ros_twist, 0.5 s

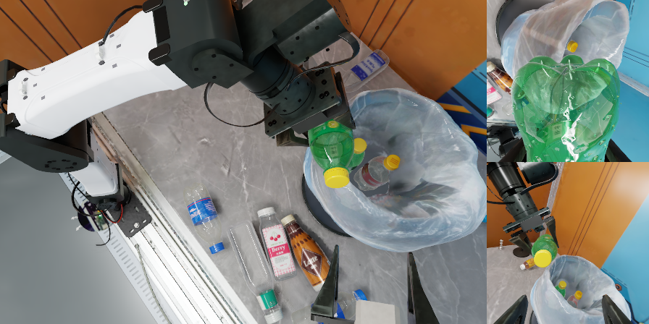R 255 -92 385, 73 68 -2, 65 -68 34, 71. L 353 56 333, 39 -57 -72, 70 -33 64, 58. Camera 148 -1 747, 18 23 -96, 77 -63 0

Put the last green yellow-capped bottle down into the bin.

right_twist: {linear: {x: 0.005, y: 0.033, z: 0.024}, angular: {x: 0.07, y: -0.08, z: 0.05}}
right_gripper: {position: 0.071}
left_twist: {linear: {x: -0.017, y: -0.078, z: 0.032}, angular: {x: -0.13, y: -0.04, z: -0.16}}
left_gripper: {position: 0.052}
